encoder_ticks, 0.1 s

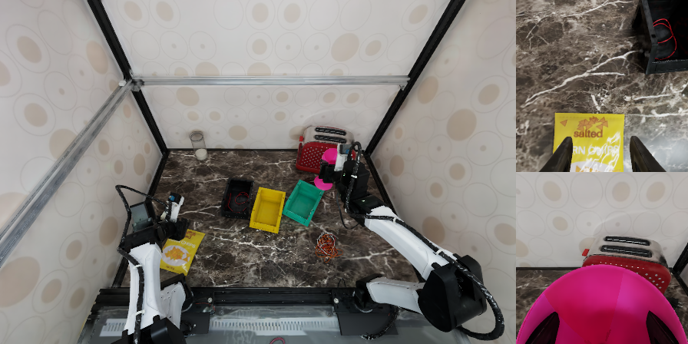R joints 19 71 50 7 19 4, 407 -222 283, 97 0 -23, 0 -100 0, 74. L joints 23 48 36 -45 25 30, 230 333 147, 64 -17 -75, -25 -97 1, 51. Camera -129 61 866, 64 -1 -77, 0 -100 1
2262,2858,2620,2123,2261,2099,74,2306,2590,2463,1537,2328,2390,51

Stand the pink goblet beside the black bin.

2368,2928,2666,2118,2247,2102,63,2306,2590,2463,1537,2328,2390,50
